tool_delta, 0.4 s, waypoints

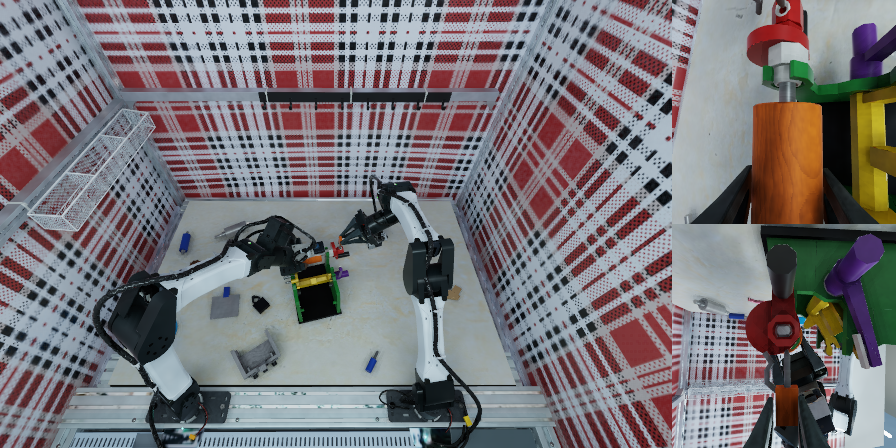R 26 702 533, -86 48 -19, 25 6 -97, 16. L -101 757 504, 42 77 48, 22 42 -88, 48. Camera 879, 0 76 65, 100 0 0

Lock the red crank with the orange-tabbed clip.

R509500504501500500484 L500500500500500500455
